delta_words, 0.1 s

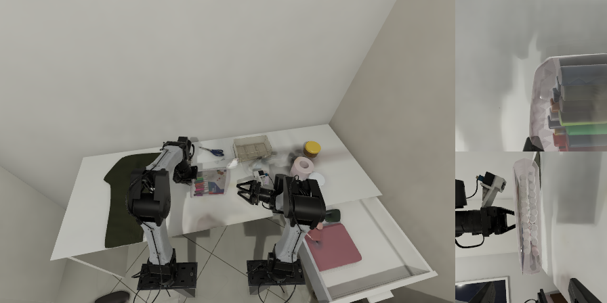R 68 789 433, -95 12 28, 12 99 -2, 63. L -157 802 472, 12 99 -1, 99 -12 3, 2. Camera 883, 1 77 64, 100 -2 0

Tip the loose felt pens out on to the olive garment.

R left 10 away 5 tipaway 0 open 1 L left 1 down 3 near 1 tipaway 0 close 2
